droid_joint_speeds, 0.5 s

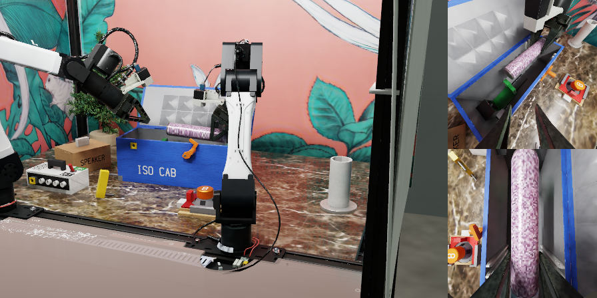R joints 16 122 117 -76 -30 -78, 399 -104 139, -5 51 -86, 100 9 -1, 38. L joints -38 73 55 -20 8 6, 301 68 193, 55 -56 -62, -71 -70 1, 38. Camera -973 -642 518, 90 34 -27, 35 -94 0

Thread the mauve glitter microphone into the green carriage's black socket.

[0.02, 0.01, -0.14, 0.14, 0.08, 0.02, 1.00, 0.00, 0.00, 0.00, 0.00, 0.00, 0.00, 0.58]
